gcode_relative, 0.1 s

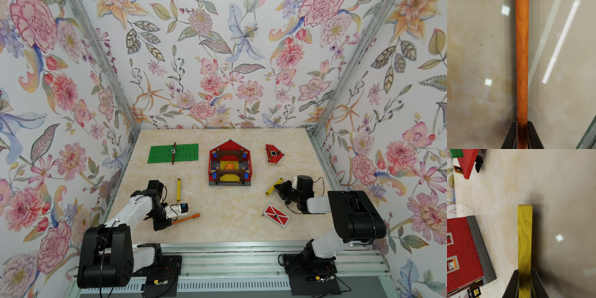R 337 -239 18, 68 39 -62, -46 -43 -78, 10. L 161 281 20, -2 -17 -98, -95 -31 7, 8. Camera -130 47 872, 65 -2 -76, -1 -100 1

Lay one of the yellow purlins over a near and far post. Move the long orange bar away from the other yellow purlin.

T1 G91 G1 X0.5 Y-0.5 Z-0.3 A0.0 B0.0 C0.0 S0.0
T2 G91 G1 X0.1 Y-0.4 Z-0.4 A0.0 B0.0 C0.0 S0.0
